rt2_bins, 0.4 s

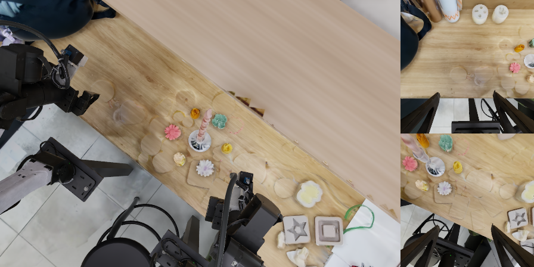R 244 -218 166, 29 12 -95, 42 -91 1, 88. L 250 289 194, 51 -1 -86, -1 -100 0, 91. Camera 261 -98 868, 11 8 -99, 60 -80 0

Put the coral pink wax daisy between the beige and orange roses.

0 133 84 142 134 104 66 0 128 128 128 128 128 128 0
